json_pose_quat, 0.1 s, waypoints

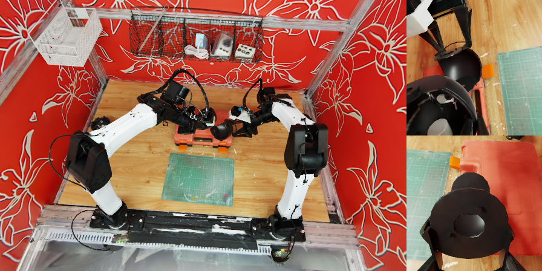R 379 -133 130, -2 72 -69, 100 4 2, 59. L 323 8 207, 17 -67 -73, -94 10 -32, 5. Camera -153 -9 897, 54 1 -84, 6 -100 2
{"right": {"position": [0.379, -0.133, 0.130], "rotation": [0.279, -0.634, -0.666, -0.278], "gripper": 0.059}, "left": {"position": [0.323, 0.008, 0.207], "rotation": [0.151, 0.580, -0.725, 0.338], "gripper": 0.005}}

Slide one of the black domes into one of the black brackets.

{"right": {"position": [0.379, -0.122, 0.142], "rotation": [0.294, -0.614, -0.670, -0.297], "gripper": 0.048}, "left": {"rotation": [0.152, 0.582, -0.724, 0.337], "gripper": 0.000}}
